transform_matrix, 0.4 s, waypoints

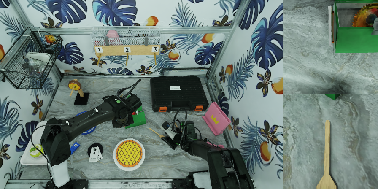R 262 -192 30, 47 59 -66, 79 -61 2, 40. L 289 41 136, 27 6 -96, 25 -97 1, 14. Camera -127 -58 898, 63 0 -78, -1 -100 0
right matrix: 0.395 0.789 0.470 0.262 0.528 -0.614 0.587 -0.192 0.752 0.017 -0.659 0.030; gripper: 0.040
left matrix: 0.931 0.249 0.266 0.289 0.241 -0.969 0.062 0.041 0.273 0.007 -0.962 0.136; gripper: 0.014

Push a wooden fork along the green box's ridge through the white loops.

right matrix: 0.399 0.789 0.466 0.266 0.528 -0.614 0.587 -0.184 0.749 0.012 -0.662 0.014; gripper: 0.041
left matrix: 0.931 0.249 0.266 0.289 0.242 -0.968 0.061 0.042 0.273 0.007 -0.962 0.136
